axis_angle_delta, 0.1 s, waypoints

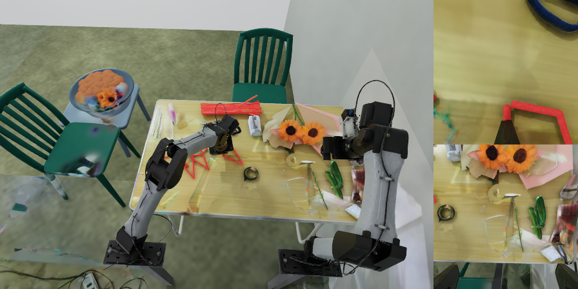R 273 -353 317, 46 1 -89, 2 -100 0, 92. L 457 16 24, 36 -7 -93, 16 -98 13, 2. Camera -185 1 985, 57 3 -82, 5 -100 -1

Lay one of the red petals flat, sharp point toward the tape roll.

right position: 0.0 0.0 0.0
left position: -0.4 -0.6 0.0; rotation: -0.65 0.41 -0.63 1.5; gripper: 0.0
